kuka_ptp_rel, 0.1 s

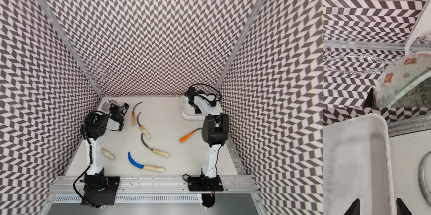R joints 5 122 109 -68 40 99, 456 -370 150, 18 -63 -75, -97 2 -24, 42. L joints -4 134 62 77 -39 91, 546 377 110, 82 57 5, 5 0 -100, 9. Camera -42 -58 798, 63 1 -78, 0 -100 -1

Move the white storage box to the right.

R: PTP_REL {A1 -1.58, A2 0.59, A3 0.16, A4 0.11, A5 -3.50, A6 -2.04}
R: GRIP(43.0)
L: PTP_REL {A1 -0.27, A2 0.03, A3 -0.64, A4 0.71, A5 -0.51, A6 -0.12}
L: GRIP(5.4)
